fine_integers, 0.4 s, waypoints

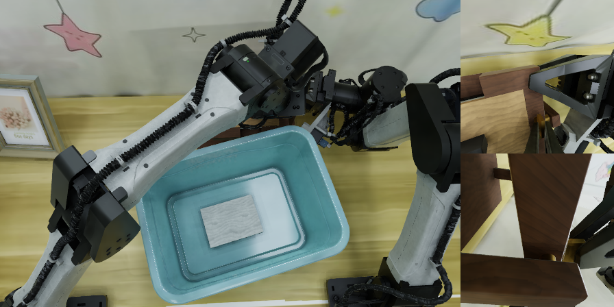R 409 -154 105, 25 97 2, -12 2 99, 20. L 359 -142 127, 29 -36 -89, -16 -93 33, 7. Camera 59 -5 726, 32 -5 -95, -6 -100 3
40909,-15385,10464,1325,20285,20293,2016,35865,-14217,12706,27409,-1485,4489,689

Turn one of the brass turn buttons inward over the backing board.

40908,-15385,10481,1292,20271,20277,956,35750,-14512,12722,26340,-7362,4587,132
